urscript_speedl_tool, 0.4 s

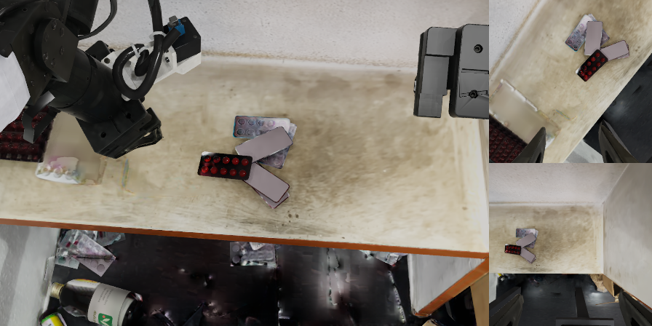R 196 395 257, 2 88 48, 100 1 -7, 92. L -120 543 313, 30 92 24, 53 5 -85, 51. Camera 700, 0 90 43, 100 1 0

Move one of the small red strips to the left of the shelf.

speedl(in_tool([0.000, 0.000, 0.000, 0.00, 0.00, 0.00]), a=5) # right
rq_move(0) # right
speedl(in_tool([0.034, 0.031, 0.136, -0.31, -0.05, 0.65]), a=5) # left
rq_move(116) # left
